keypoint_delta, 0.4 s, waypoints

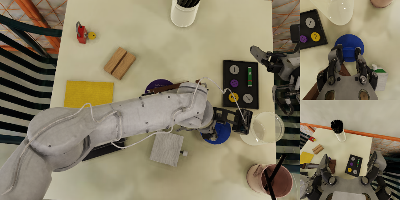R 310 611 292, -24 44 87, 97 8 23, 120. L 213 853 108, 48 87 -12, -26 1 -97, 34. Camera 915, 0 97 23, 100 0 0

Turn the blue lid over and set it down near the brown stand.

R500500500 L501520499510499531492500465
